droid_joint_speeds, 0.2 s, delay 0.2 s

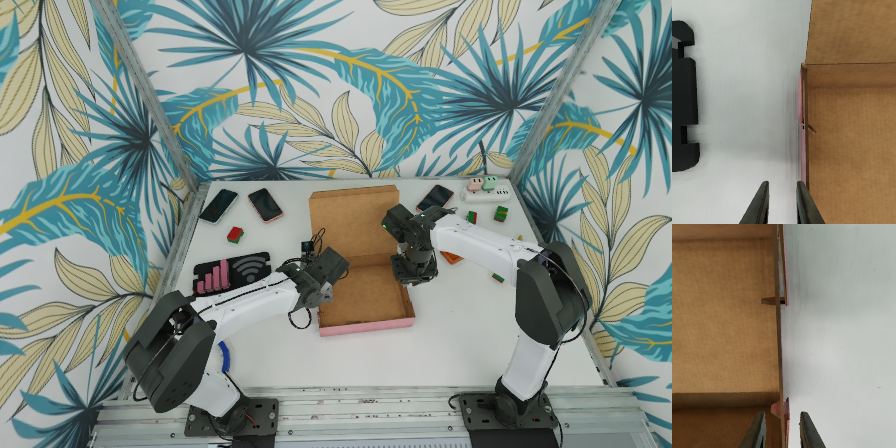R joints 34 104 80 -65 2 30, 285 -119 93, 2 -1 -100, 8 -100 1, 21. L joints -44 85 51 -35 -26 -44, 278 136 89, 52 8 -85, 10 -99 -4, 18. Camera -128 65 859, 62 0 -78, -2 -100 -2

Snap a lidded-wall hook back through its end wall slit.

[0.01, 0.00, 0.00, -0.01, 0.01, -0.01, 0.78, 0.00, 0.00, -0.01, 0.01, 0.01, 0.00, 0.82]
